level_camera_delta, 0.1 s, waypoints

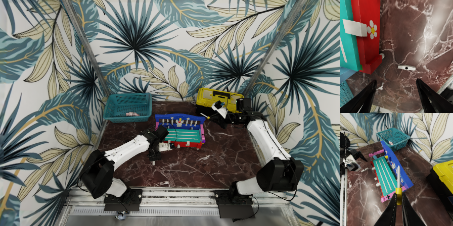R 257 631 474, -70 58 41, 51 1 86, 12. L -70 797 342, 3 98 19, 15 18 -97, 82. Camera 893, 2 78 63, 100 -2 0

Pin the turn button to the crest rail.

R500501499500501500488 L488526479483503504499
